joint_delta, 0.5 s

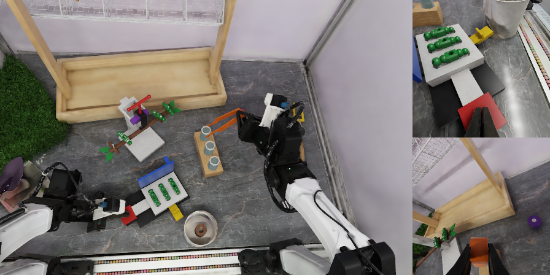R joints 9 72 38 13 -13 32, 389 -212 197, 87 35 -34, 10 -82 -57, 19. L joints -11 79 18 -13 57 73, 154 129 36, -2 -85 -52, -100 2 0, 0. Camera 5 -6 865, 42 -13 -90, -6 -99 11

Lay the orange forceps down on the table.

R430530437636385593481 L499498497503486496500
